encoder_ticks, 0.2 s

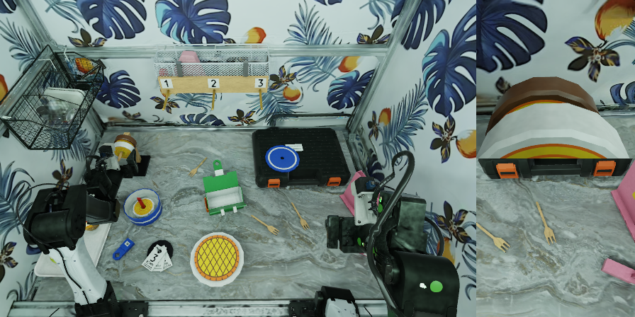R joints -8 44 85 -90 -4 -6, 135 -311 329, 65 0 -76, 0 -100 0, 94. L joints 16 112 41 72 11 1, 494 355 157, 100 -3 0, -3 -100 0, 77. Camera -127 -58 898, 63 0 -78, -1 -100 0
1960,2546,3014,1026,1997,1976,94,2226,3321,2516,2862,2175,2064,77

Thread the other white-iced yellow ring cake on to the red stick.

1960,2546,3014,1026,1997,1976,94,2229,3312,2506,2871,2176,2063,73
